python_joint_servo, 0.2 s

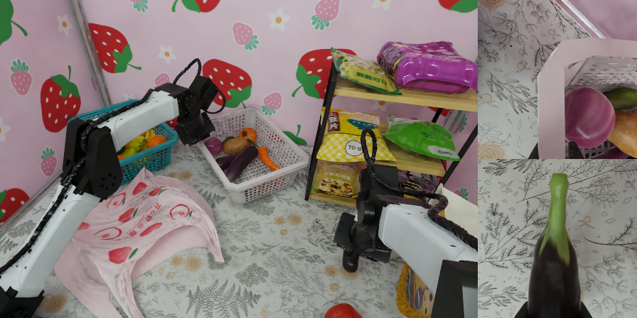R joints 1 77 45 -32 1 14, 309 -301 75, 45 -2 -89, -21 -97 -9, 31. L joints -20 148 146 -59 -19 -58, 584 148 95, 53 14 -83, 60 -76 26, 18. Camera -106 -143 615, 75 18 -63, 23 -97 0
right.servo_j([0.018, 1.344, 0.785, -0.553, 0.024, 0.244])
right.gripper.move(0.031)
left.servo_j([-0.354, 2.589, 2.550, -1.031, -0.323, -1.008])
left.gripper.move(0.018)

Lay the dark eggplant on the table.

right.servo_j([0.003, 1.418, 0.721, -0.441, 0.003, 0.207])
right.gripper.move(0.022)
left.gripper.move(0.013)
